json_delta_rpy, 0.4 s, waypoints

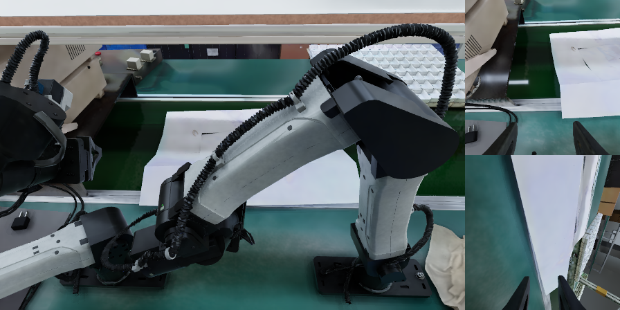R 94 19 93, 77 -15 -62, 61 -9 79, 29. L 108 280 220, 82 0 -58, -2 -100 -2, 57. Camera -246 -4 554, 72 4 -69, 4 -100 -2

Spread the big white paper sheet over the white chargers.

{"done": true}
